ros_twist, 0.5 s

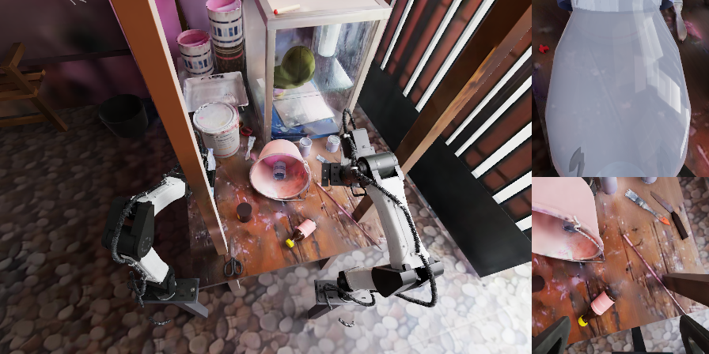R 280 -254 301, 47 1 -88, -1 -100 -2, 94. L 421 212 92, 63 -14 -76, -17 -98 4, 59. Camera -172 -15 973, 56 -1 -83, 1 -100 2

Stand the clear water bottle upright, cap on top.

right_twist: {linear: {x: 0.000, y: 0.000, z: 0.000}, angular: {x: 0.00, y: 0.00, z: 0.00}}
right_gripper: {position: 0.094}
left_twist: {linear: {x: 0.041, y: 0.027, z: 0.028}, angular: {x: -0.12, y: -0.72, z: 0.00}}
left_gripper: {position: 0.018}
